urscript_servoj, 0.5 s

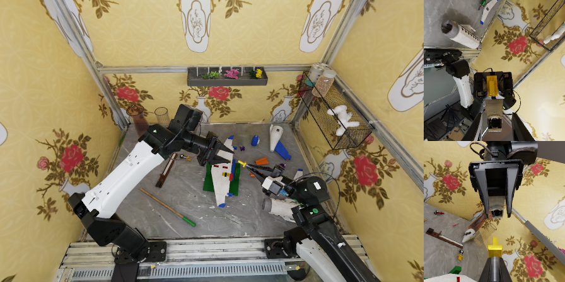R joints 18 33 24 21 -43 -34, 192 -123 340, 47 87 17, 58 -45 68, 8. L joints -41 92 105 -56 44 -94, 217 -42 379, -5 -87 -49, 55 -43 71, 31. Camera -109 17 849, 64 -1 -77, -2 -100 0
servoj([0.3129, 0.5716, 0.4224, 0.3714, -0.7556, -0.5998]) # right
rq_move(233) # right
servoj([-0.7238, 1.6031, 1.8289, -0.9774, 0.7649, -1.6326]) # left
rq_move(170) # left

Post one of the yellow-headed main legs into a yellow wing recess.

servoj([0.3129, 0.5716, 0.4224, 0.3692, -0.7583, -0.5998]) # right
rq_move(255) # right
servoj([-0.7164, 1.6252, 1.8453, -1.0210, 0.7762, -1.6421]) # left
rq_move(168) # left
